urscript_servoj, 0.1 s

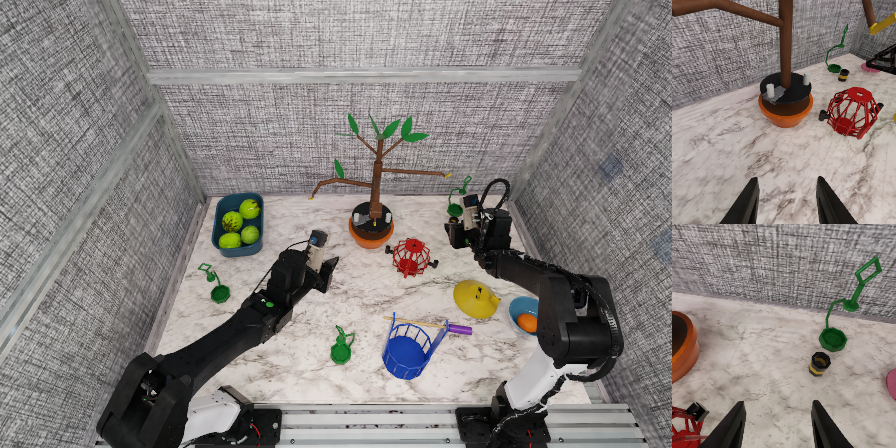R joints -1 100 57 14 -11 -7, 495 -283 139, 86 17 -48, 20 -98 1, 49. L joints -31 71 38 12 0 0, 339 94 205, 80 -49 -35, -52 -85 0, 40. Camera -123 70 887, 64 0 -77, 0 -100 -1
servoj([-0.0201, 1.7489, 0.9900, 0.2501, -0.1892, -0.1150]) # right
rq_move(120) # right
servoj([-0.5489, 1.2360, 0.6711, 0.2038, -0.0044, -0.0085]) # left
rq_move(145) # left

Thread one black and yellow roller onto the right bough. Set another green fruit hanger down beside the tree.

servoj([-0.0766, 1.8336, 0.9917, 0.3121, -0.2519, -0.1616]) # right
rq_move(117) # right
servoj([-0.5641, 1.0770, 0.6316, 0.0351, 0.0148, 0.0193]) # left
rq_move(160) # left
